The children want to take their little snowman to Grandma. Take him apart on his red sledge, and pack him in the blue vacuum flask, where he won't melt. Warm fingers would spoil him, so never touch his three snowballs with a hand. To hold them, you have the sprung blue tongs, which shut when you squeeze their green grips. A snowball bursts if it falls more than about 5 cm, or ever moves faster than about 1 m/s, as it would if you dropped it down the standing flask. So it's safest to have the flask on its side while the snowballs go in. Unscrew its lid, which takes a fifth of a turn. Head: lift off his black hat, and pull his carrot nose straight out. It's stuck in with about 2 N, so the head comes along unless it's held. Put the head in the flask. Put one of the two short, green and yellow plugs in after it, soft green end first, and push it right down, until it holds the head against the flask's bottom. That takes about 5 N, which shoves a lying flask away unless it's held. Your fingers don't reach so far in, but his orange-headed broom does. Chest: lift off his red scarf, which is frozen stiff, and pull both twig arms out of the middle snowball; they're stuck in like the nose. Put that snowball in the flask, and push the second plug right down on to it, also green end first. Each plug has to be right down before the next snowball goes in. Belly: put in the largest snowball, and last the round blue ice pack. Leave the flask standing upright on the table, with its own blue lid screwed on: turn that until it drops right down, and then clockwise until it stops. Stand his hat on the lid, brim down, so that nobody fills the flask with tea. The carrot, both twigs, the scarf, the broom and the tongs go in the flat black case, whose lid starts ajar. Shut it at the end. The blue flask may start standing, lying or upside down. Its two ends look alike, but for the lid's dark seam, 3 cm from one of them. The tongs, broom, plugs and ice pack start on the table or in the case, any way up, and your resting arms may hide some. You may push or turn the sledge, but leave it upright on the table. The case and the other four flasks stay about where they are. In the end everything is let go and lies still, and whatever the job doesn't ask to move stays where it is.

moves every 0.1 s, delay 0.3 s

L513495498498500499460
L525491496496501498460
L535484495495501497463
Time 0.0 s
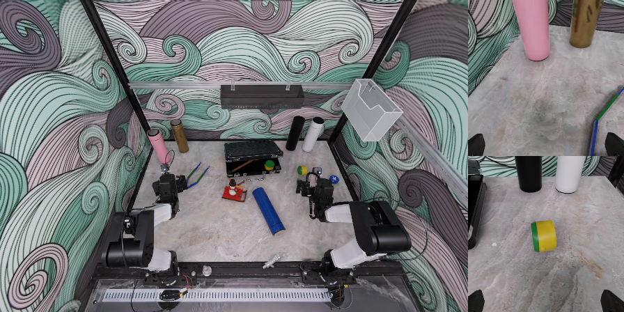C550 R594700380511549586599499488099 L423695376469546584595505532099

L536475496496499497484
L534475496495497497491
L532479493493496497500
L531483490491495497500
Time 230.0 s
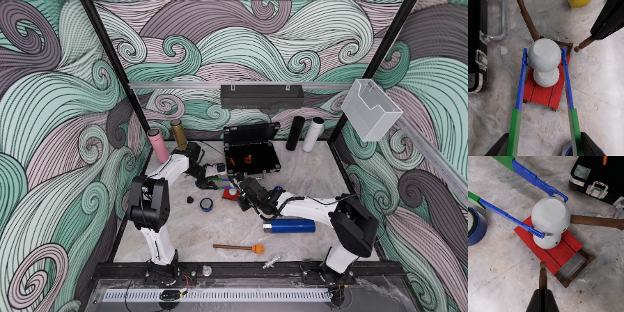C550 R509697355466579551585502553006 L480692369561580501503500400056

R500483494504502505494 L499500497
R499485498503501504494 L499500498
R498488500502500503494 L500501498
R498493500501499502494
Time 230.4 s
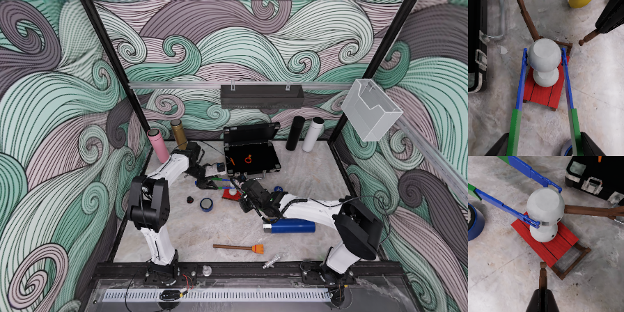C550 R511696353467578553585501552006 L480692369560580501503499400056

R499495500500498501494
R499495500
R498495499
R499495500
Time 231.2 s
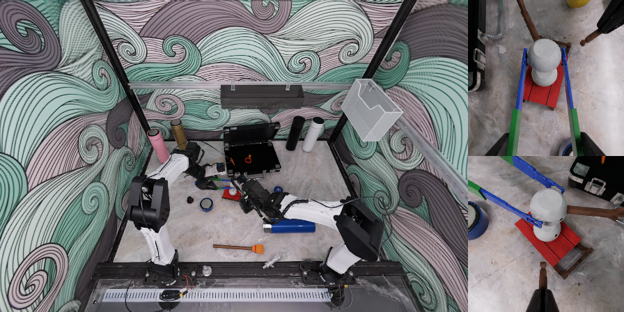C550 R510696353465578552584502554006 L480692368560580500503498400056

R499495500
R499495500
R500495500
R500495500
R500495500
R499495500
R499495501
R499496501
R499497501
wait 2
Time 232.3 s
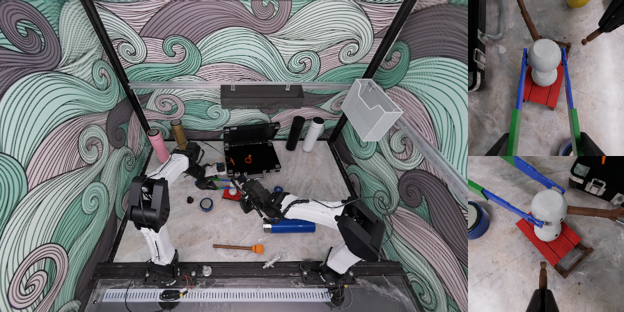C550 R510695353465578552584502554006 L480692368560580500503498400056

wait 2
R510501511501504501494
R520503522502507501494
R528504530504509501494
R530506532505510500494
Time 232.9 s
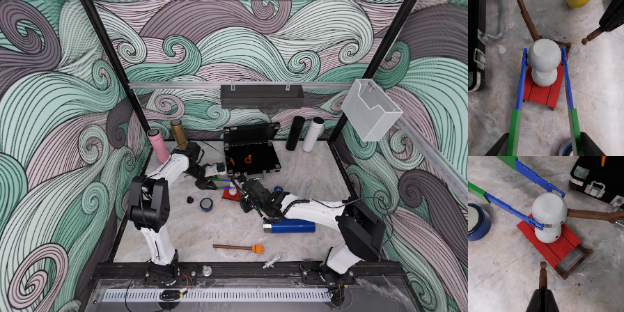C550 R510694354465577552585503553006 L480692368560580500503498400056

R530509530505509500494
R530509530505509500494
R531511531505509500494
R531513531505510499494
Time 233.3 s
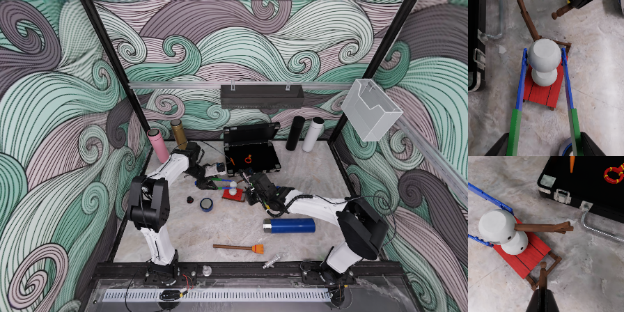C550 R519694364470575558590502544006 L480692368560580500503498400056

R530515531504510499494
R529519532504510498494
R529521533503510498494
R527520535504510498494
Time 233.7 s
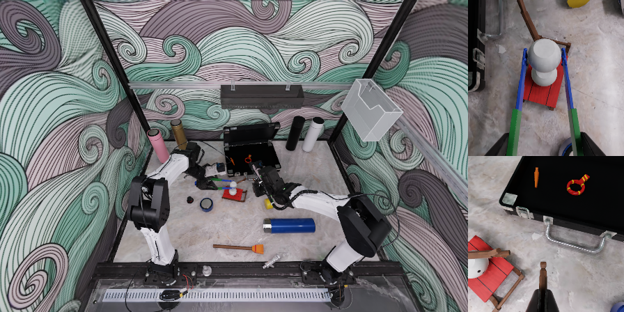C550 R529693375475571566594502534006 L480692368560580500503498400056

R524516537504510498494
R520512541505510499494
R516507545507511500494 L505495493500504500490
R514507546507511500494 L510489485500508500490
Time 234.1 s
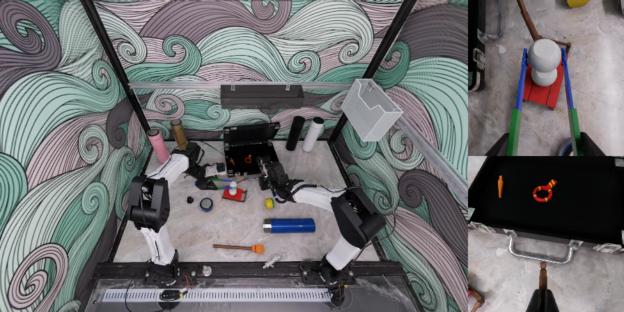C550 R539697385483570569597500523006 L480692368560580500503498400056

R512509546506511499494 L515488477500512500490
R510510546505512499494 L519486471501515500490
R509511546505512500494 L520489469502516499490
R508512545505513500494 L519492469503515499490
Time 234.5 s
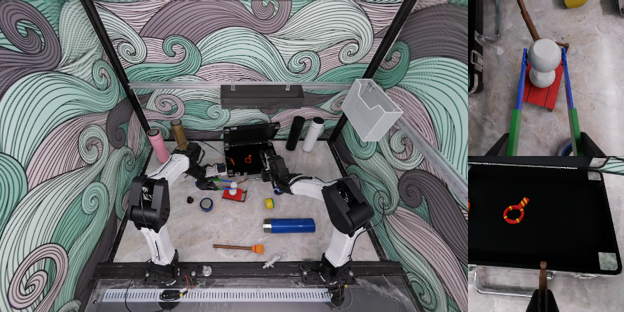C550 R543698399490566575599500514006 L482692366560580497499497400056

R509514544505513500494 L515498472502513499490
R509515544504513501494 L513502476501511499490
R510515544504513501494 L507499486502508498490
R510516544503514501494 L504495493502505498490
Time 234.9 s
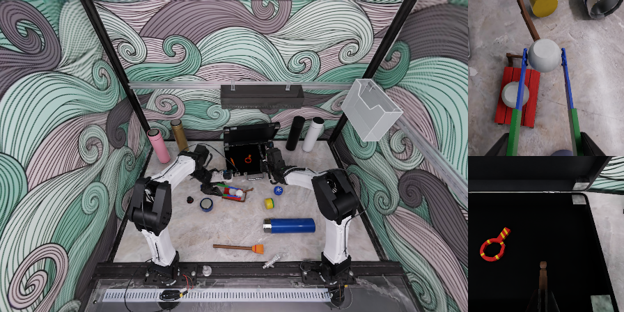C550 R544698414498561579600499504006 L488692357558580488484497401056

R511519542502514500494 L502492497503503498490
R510523537501513500494 L502492498502502498490
R510526523499511499494 L502491498502502498490
R509534515497508499494 L502492498502502498490
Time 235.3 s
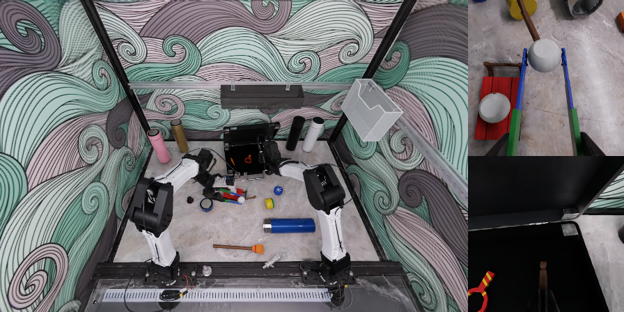C550 R546696429505555583600501493006 L490694354557580485479496402056

R507538510497506499494 L502492499502502498490
R505539510497505499494 L502493499
R504539508497505499494 L501495499
R504531505498504499494 L501497499
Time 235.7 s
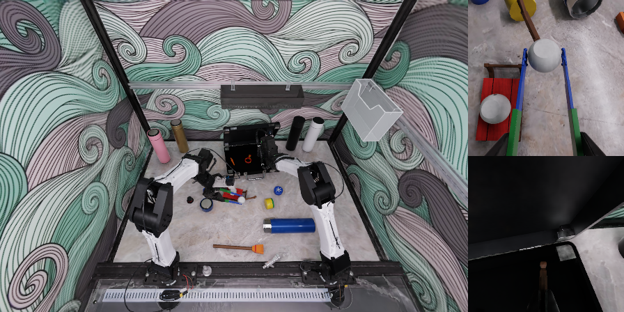C550 R547699437510554584599502487006 L490693354558580485478498402056

R504527502498504499494
R504526501499503500494
R504527501499503500494
R503530501499503500494 L500498502
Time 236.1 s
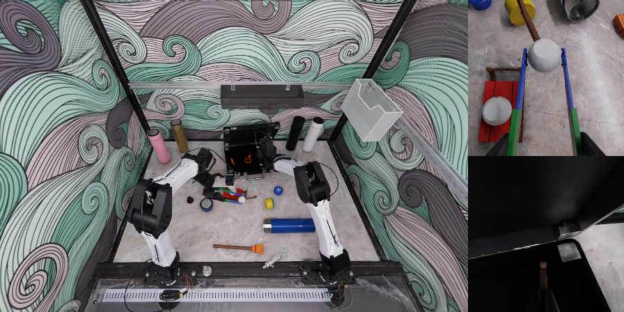C550 R547704439512555583599501486006 L490692354559580485477498403056

R503531501499503500494 L500499502
R503529501 L500499502
R503525501
R503522501
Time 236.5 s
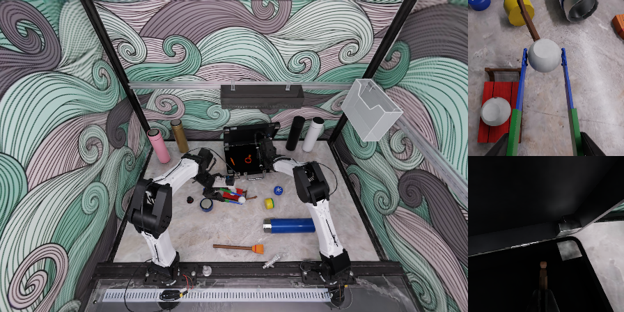C550 R547707439512555583599500485006 L490692354559580485477498403056

R503519501
R503519500
R503519500
R503520500
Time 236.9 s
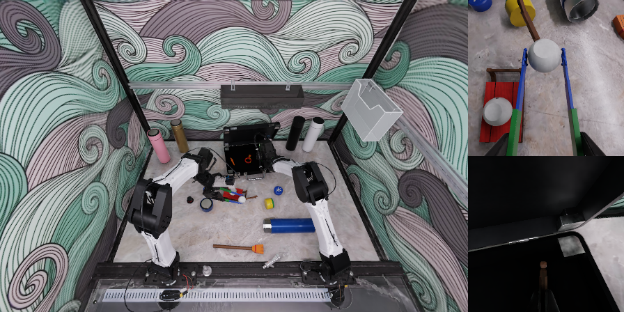C550 R547708440512555583599500485006 L490692354559580485477498403056

R503518499
R502512499
R501503500
hold
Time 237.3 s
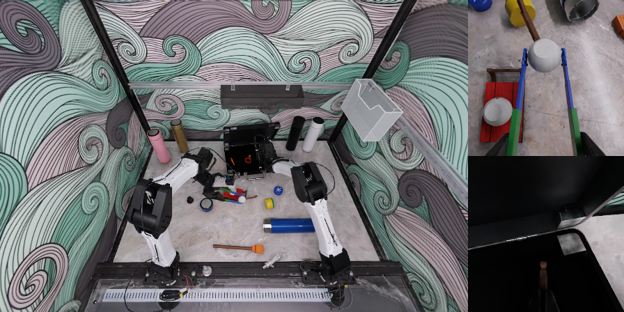C550 R547712440513556582599500484006 L490692354559580485477498403056

hold
hold
hold
R500500499499500500522
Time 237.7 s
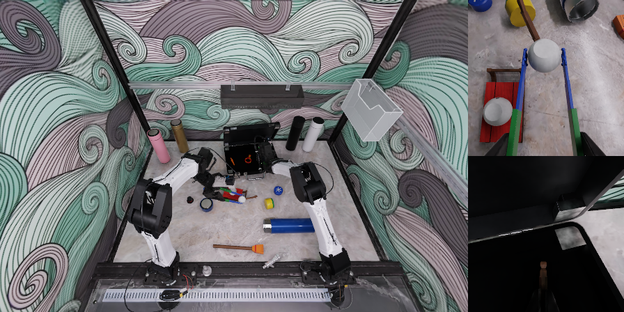C550 R548713440514555582598501483006 L490692354559580485477499403056

R500501499499499500522
R500501499499499500517
hold
hold
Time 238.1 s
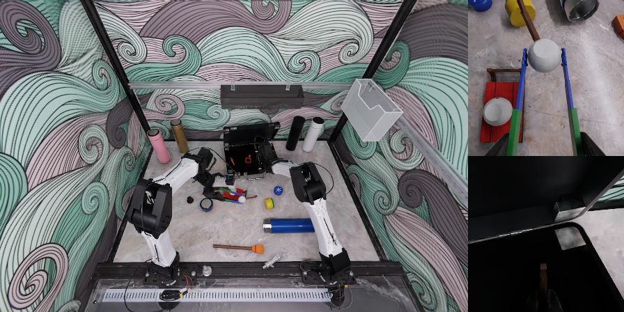C550 R548713440514555582598501483026 L490692354559580485477499403056

hold
R495494487497499498500
R490486475495498498500
R490484474495498498500
R484465475498492499500
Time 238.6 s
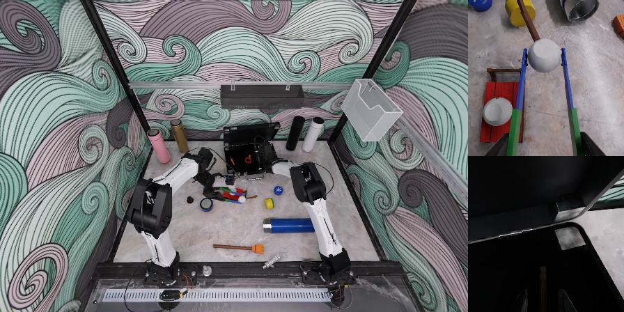C550 R548713440514555582598501483027 L490692354559580485477499403056

R479456475500487500500
R487453476503484501500
R495450480507483502500
R494456478507480502500
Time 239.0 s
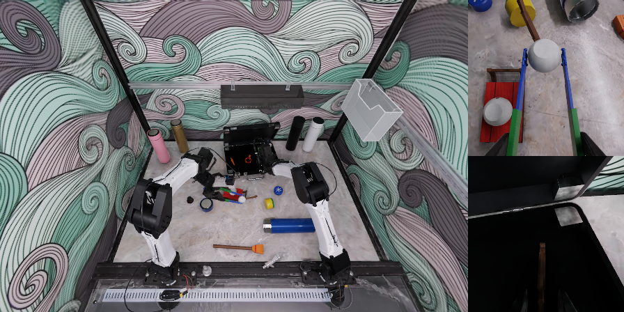C550 R547712432512561579599497487027 L490692354559580485477499403056

R491461475506478502500
R487463472505475501500
R482463469505472501500
R479462467505470501500
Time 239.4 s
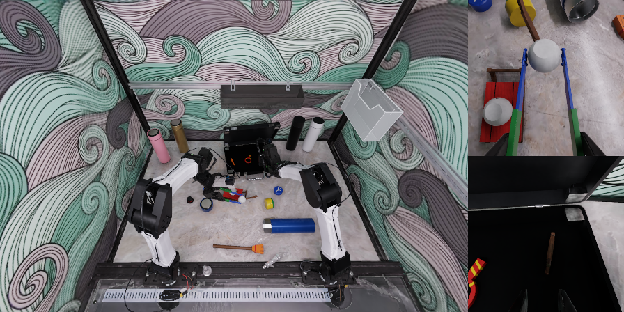C550 R546704423498561580600499503027 L490692354559580485477499403056

R479463465505469501500
R480466464505469501500
R480469462504469500500
R480473461503468500500
